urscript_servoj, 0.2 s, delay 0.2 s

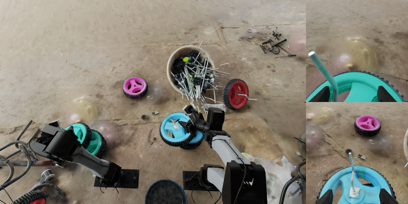R joints -2 65 22 0 -41 -35, 283 -114 314, 59 63 -51, 75 -65 6, 59. L joints 72 112 35 39 49 27, 237 531 235, 87 26 -41, 31 -95 5, 60. Camera -116 30 1089, 54 2 -84, 3 -100 -1
servoj([-0.0435, 1.1421, 0.3871, 0.0050, -0.7095, -0.6161]) # right
rq_move(96) # right
servoj([1.2604, 1.9622, 0.6038, 0.6884, 0.8499, 0.4714]) # left
rq_move(93) # left

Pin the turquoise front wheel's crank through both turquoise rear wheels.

rq_move(93) # right
servoj([1.3374, 1.8363, 0.5659, 0.5265, 0.9073, 0.5464]) # left
rq_move(94) # left
